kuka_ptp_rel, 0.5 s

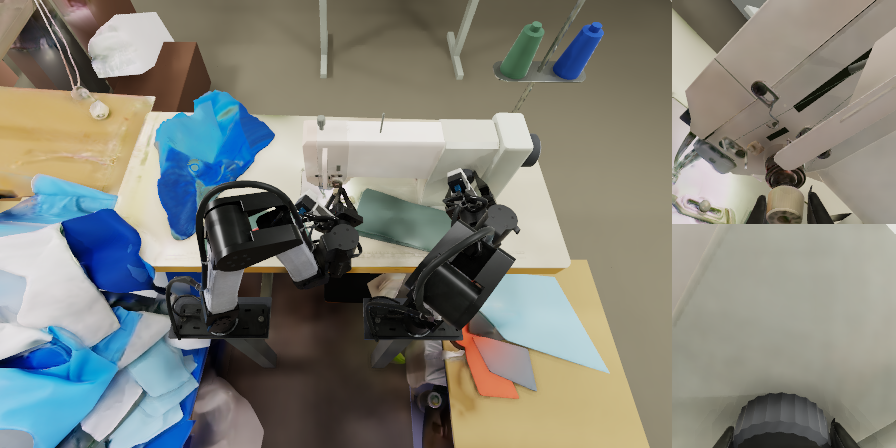R joints -43 73 7 59 -42 -40, 294 -336 389, 100 0 -9, 5 -82 57, 50. L joints -69 110 29 73 -68 -56, 273 -42 359, 100 0 -5, 3 -65 76, 20. Camera -193 -32 1077, 47 0 -88, 1 -100 1

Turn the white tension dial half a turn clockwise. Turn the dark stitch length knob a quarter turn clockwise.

R: PTP_REL {A1 -0.37, A2 0.55, A3 0.08, A4 0.38, A5 -0.44, A6 27.07}
R: GRIP(8.1)
L: PTP_REL {A1 0.07, A2 0.15, A3 0.23, A4 -0.52, A5 0.15, A6 53.84}
L: GRIP(0.0)
